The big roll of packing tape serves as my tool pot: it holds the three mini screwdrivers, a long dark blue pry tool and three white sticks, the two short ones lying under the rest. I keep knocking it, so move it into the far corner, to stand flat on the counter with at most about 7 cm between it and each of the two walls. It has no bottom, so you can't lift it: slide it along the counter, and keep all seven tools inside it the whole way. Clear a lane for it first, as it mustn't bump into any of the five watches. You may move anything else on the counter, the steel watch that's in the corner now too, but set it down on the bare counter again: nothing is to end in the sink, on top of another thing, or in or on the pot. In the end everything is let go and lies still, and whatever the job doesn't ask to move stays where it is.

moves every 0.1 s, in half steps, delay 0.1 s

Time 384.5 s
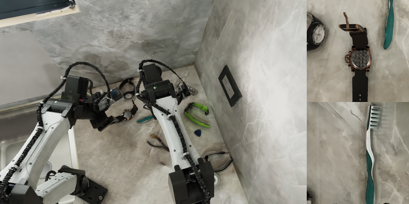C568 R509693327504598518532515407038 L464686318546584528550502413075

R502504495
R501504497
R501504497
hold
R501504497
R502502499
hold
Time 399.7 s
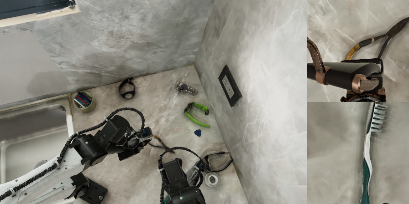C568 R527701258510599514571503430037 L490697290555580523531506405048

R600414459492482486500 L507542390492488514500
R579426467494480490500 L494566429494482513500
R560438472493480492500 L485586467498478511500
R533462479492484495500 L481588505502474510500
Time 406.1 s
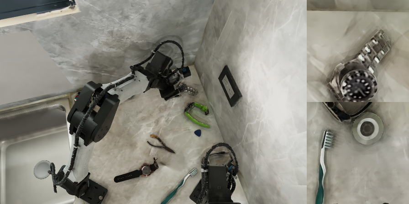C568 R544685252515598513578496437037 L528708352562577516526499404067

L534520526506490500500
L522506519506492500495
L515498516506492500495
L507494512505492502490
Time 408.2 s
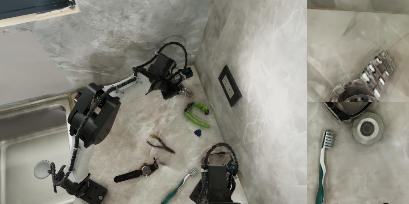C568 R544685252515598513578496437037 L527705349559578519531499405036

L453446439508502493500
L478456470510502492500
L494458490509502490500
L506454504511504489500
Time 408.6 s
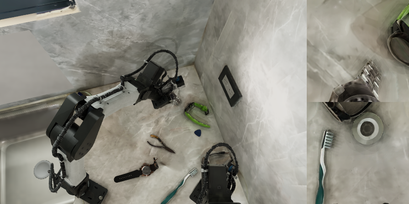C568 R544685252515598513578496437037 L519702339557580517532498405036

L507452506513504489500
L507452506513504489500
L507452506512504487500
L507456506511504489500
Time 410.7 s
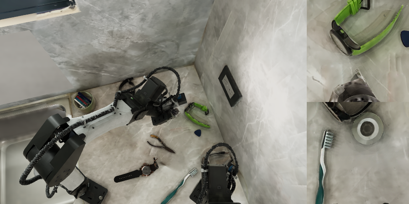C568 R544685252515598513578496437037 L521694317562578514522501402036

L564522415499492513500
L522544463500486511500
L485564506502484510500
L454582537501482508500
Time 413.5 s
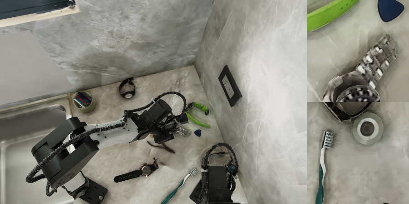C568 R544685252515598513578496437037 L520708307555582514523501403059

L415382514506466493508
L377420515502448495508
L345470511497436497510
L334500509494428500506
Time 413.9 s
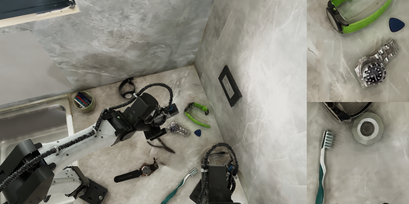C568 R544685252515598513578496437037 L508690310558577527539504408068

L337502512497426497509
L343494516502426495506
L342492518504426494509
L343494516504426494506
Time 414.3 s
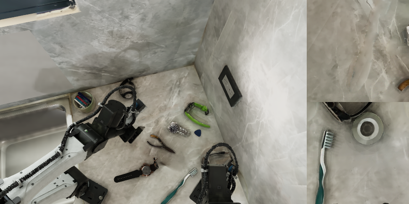C568 R544685252515598513578496437037 L482690312545576547570503429079

L342498512503428497509
L342502508503430497506
L350510511503432497507
L357516513503434497500
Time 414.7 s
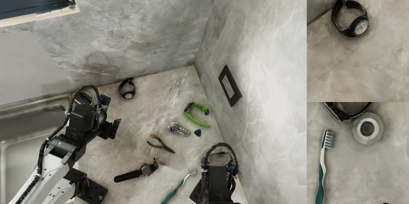C568 R544685252515598513578496437037 L457689316525571566592503462089

L375530525502440499500
L389532539506446500500
L414526550513456499500
L429518554515462501500
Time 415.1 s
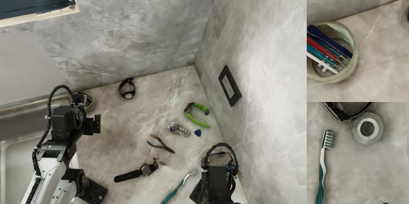C568 R544685252515598513578496437037 L437695319502573568600503494092

L457494545519476499500
L475476535522486500500
L486472525520492501500
L491480514513494501500
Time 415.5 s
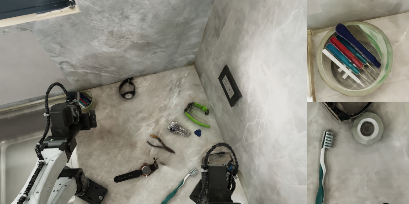C568 R544685252515598513578497437037 L431698324494571570600503505092

L492486507509494501500
L493490505506496500500
L493492505504496500500
L494492502
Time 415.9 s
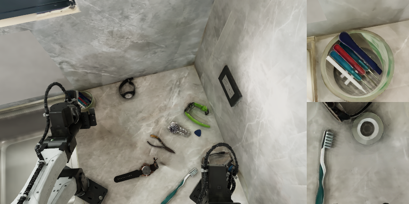C568 R544685252515598513578497437037 L430698325493570571600503507092

L498492501
L498494501
hold
hold
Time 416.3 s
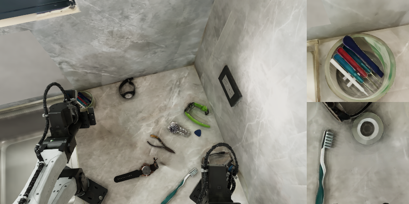C568 R544685252515598513578497437037 L429697325492568573600503508092

hold
L500520506
L501540513
L501560519
L501562525
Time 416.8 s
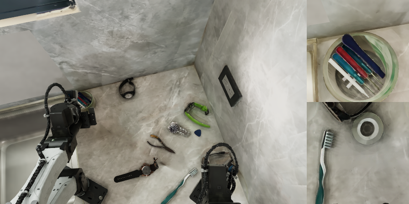C568 R544685252515598513578497437037 L429701326492570571600503508092

L503542540506502500500
L502518555513502501500
L500498562515502501500
L501488564515502501500
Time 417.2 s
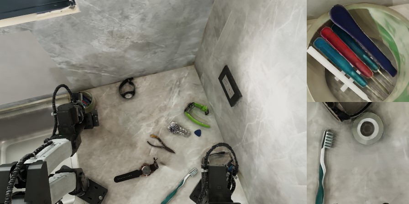C568 R544685252515598513578497437037 L429712328492573568600503508092

L500478566515502501500
L500476566513502499500
L501482547508502499500
L503488531
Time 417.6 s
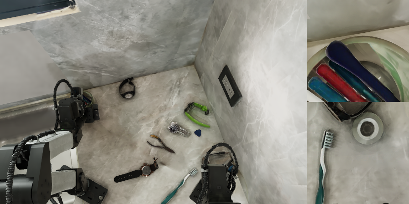C568 R544685252515598513578497437037 L429711335492570571600503508092

L505494518
L503496514
L503496514
L503496514
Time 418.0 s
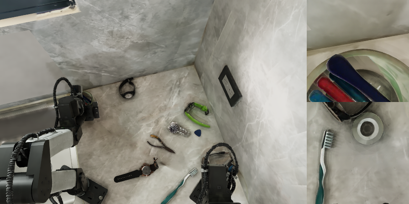C568 R544685252515598513578497437037 L429710336492569572600503508092

L505496513
L504496509
L504498505
L504500500
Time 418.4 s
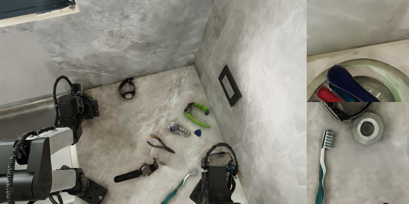C568 R544685252515598513578497437037 L428710338492569572600503508092

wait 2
L502502499500500500495
L502504499500500500495
L500504500500500500495
L499504498500500500495
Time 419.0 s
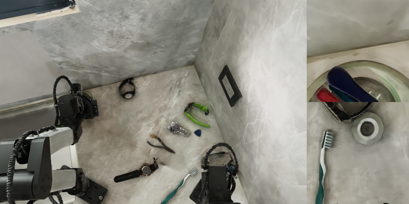C568 R544685252515598513578497437037 L428710338492569572600503508087

L499502498500500500495
L501502497500500500495
L501502497498500501495
L501504497498500501495
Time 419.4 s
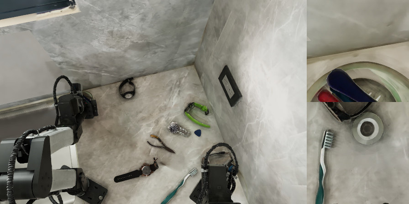C568 R544685252515598513578497437037 L428710338492568573600503508081

L500504496498500501495
L500504496498500501495
L500516496498500501508
L500522496496500501500
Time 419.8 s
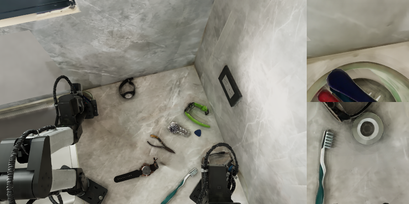C568 R544685252515598513578497437037 L428710339492568573600503508081

L519522484494506500500
L541524467490514502500
L558524452487522501500
L563524441487524501500
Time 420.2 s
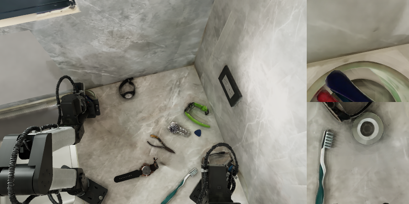C568 R544685252515598513578497437037 L432710340495566575600502504081

L561526436486524501500
L559528436486524503500
L559528441484524504500
L557528443484524504500
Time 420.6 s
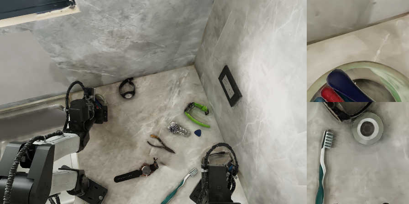C568 R544685252515598513578497437037 L443710334505566575600502492081

L556530446484524504500
L554534447484522504500
L553536447485522506500
L553536447485522506500
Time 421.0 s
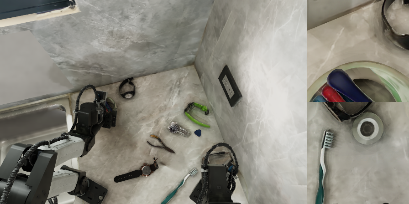C568 R544685252515598513578497437037 L454710331515566573597503478081

L551540450485520506500
L548540453485518506500
L546540458486518508500
L547538460484518508500
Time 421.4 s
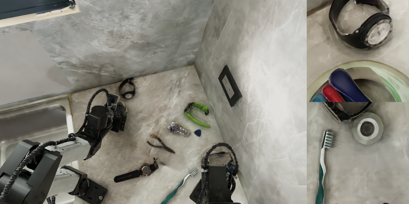C568 R544685252515598513578497437037 L465710328525565572594502465081

L549532466484518508500
L549528470484518508500
L548528479485516510500
L549530487485514510500
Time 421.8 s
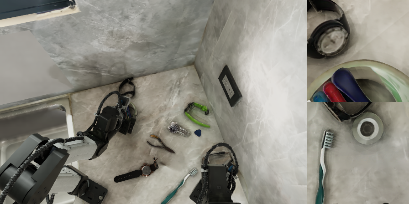C568 R544685252515598513578497437037 L475710327532565569590502456081

L550530496487514510500
L548528501487512510500
L545526506487512510500
L546526508487512510500
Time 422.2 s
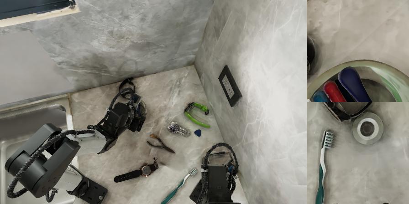C568 R544685252515598513578497437037 L485710329537565566586502449081

L545526510488510509500
L546526512489512511500
L544530515489512511500
L543528518489512511500
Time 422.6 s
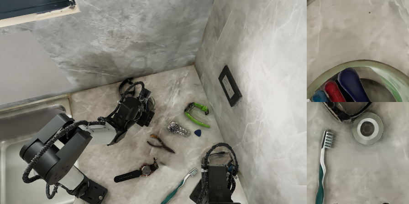C568 R544685252515598513578497437037 L494710335540566564584503446081

L543530518489512511500
L544532515489514511500
L544536515489514511500
L544536515489514511500
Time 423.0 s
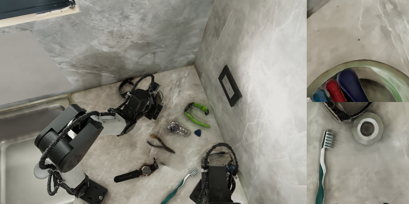C568 R544685252515598513578497437037 L504710343542565563582502443081

L544536515487514511500
L544540513487516511500
L544544513485516512500
L543548511486514514500
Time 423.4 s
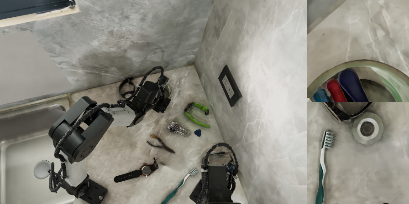C568 R544685252515598513578497437037 L512710349544564562580502441081

L543550511486514514500
L540554510486514514500
L538550509484514515500
L537550507484514515500
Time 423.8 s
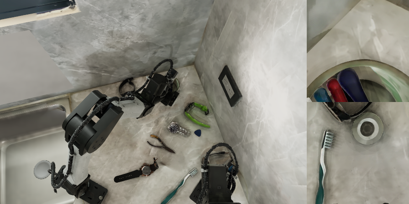C568 R544685252515598513578497437037 L521710357547563562578502438081

L521554492483512517500
L517558489483512517500
L516558487484512515500
L518558491484512515500
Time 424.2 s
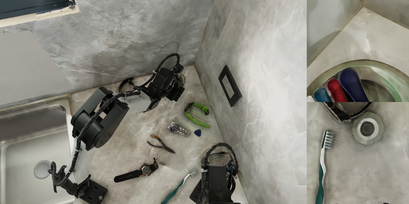C568 R544685252515598513578497437037 L527710362549563560577502436081

L511556485485510517500
L506556483483510517500
L503560480483510517500
L504560481483510517500
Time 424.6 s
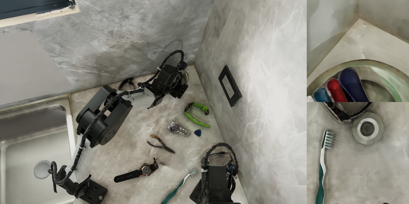C568 R544685252515598513578497437037 L531710365549563559576502435081

L503560480485510517500
L503564480485510517500
L503562480485510517500
L497562475485508517500
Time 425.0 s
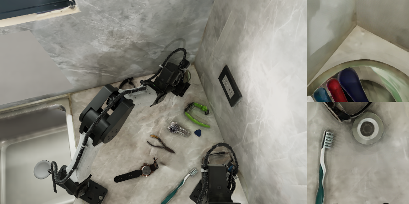C568 R544685252515598513578497437037 L533711367550563559575502434081

L493562471483508517500
L488560470483508517500
L488560470483508517500
L500500500500500500500
